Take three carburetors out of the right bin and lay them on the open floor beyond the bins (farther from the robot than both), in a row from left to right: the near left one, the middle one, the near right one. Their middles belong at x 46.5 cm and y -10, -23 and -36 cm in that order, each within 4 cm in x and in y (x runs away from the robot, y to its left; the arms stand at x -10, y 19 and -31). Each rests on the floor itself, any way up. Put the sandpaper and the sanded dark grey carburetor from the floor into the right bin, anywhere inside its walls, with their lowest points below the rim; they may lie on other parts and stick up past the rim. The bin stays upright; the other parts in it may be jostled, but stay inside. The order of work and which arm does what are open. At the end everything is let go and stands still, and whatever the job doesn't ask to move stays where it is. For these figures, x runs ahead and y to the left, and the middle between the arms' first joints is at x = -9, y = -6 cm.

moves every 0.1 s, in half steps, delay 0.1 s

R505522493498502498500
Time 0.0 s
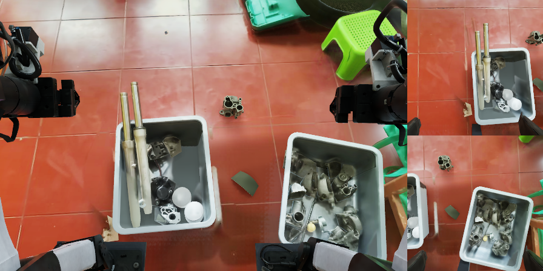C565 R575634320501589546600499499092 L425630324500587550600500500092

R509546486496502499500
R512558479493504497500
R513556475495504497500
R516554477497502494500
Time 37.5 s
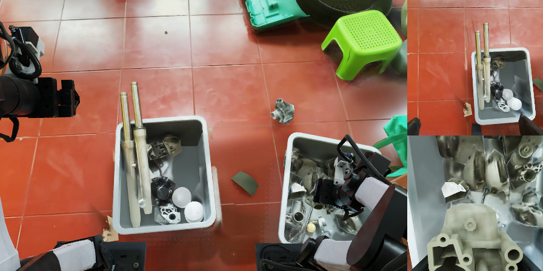C565 R591720295506597523597500476072 L425630324500587550600500500092

R537538452504488499490
R533544451502488500490
R534546453504488499490
R527536462504488499490
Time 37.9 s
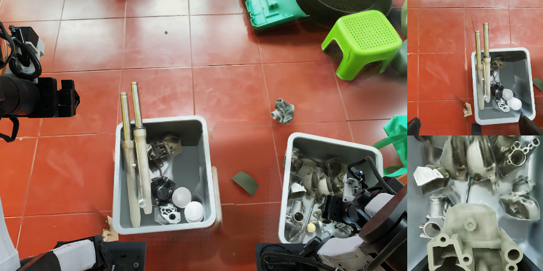C565 R597728287506597522597500475072 L425630324500587550600500500092

R525538462502488500490
R531542461504488499490
R528538466504490499490
R524540469504490499490
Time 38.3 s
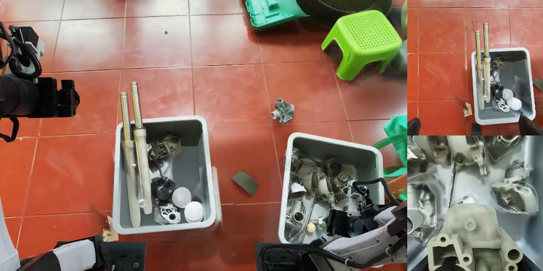C565 R601737277505598521597501474072 L425630324500587550600500500092

R529538480506490497490
R529538482506490497490
R529526490507492495490
R531522500507492495490
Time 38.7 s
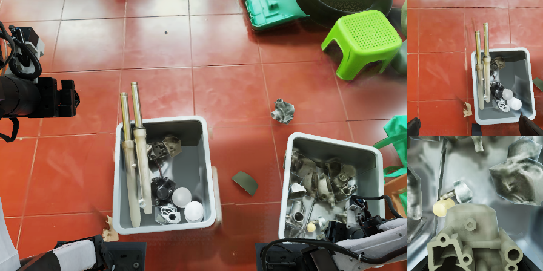C565 R602744273503598521597502476072 L425630324500587550600500500092

R525520505507494495490
R520522506505496495490
R517514505506496497490
R517512505
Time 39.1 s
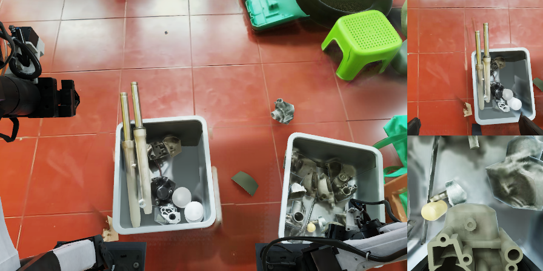C565 R604749273504597522598501478072 L425630324500587550600500500092

R517510505
R517512503
R517514503
R517512503
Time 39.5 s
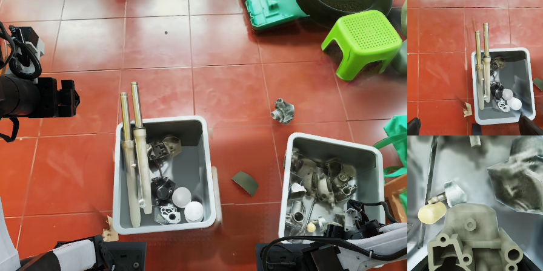C565 R604751273503597523598501479072 L425630324500587550600500500092

R517506503
R516502501
R516500501
R516498501
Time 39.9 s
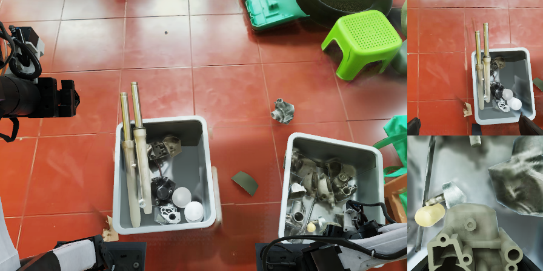C565 R604752273503597523598502479072 L425630324500587550600500500092

R516498501
R516498501
R515498501
R509498502
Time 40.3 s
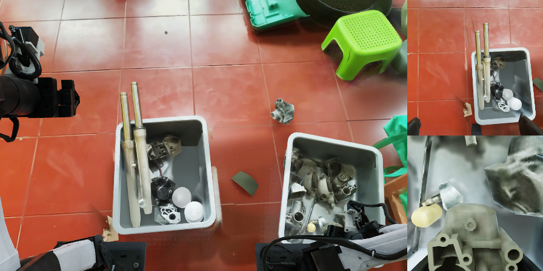C565 R605752273504597523598501479072 L425630324500587550600500500092

R505498503
hold
hold
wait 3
R500498502502500500515
